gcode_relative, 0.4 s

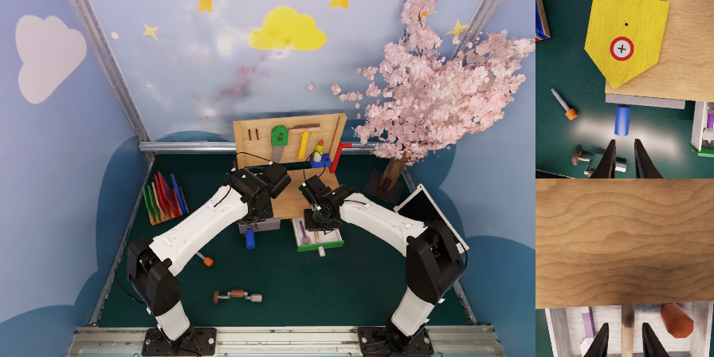R 319 -104 113, 27 2 -96, 6 -100 -1, 32. L 290 109 228, 38 11 -92, 20 -98 -3, 18. Camera -124 68 897, 63 -1 -77, -1 -100 1

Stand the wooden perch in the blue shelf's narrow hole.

T1 G91 G1 X4.6 Y0.5 Z-15.6 A0.0 B0.0 C0.0 S32.2
T2 G91 G1 X0.0 Y0.0 Z0.0 A0.0 B0.0 C0.0 S18.2
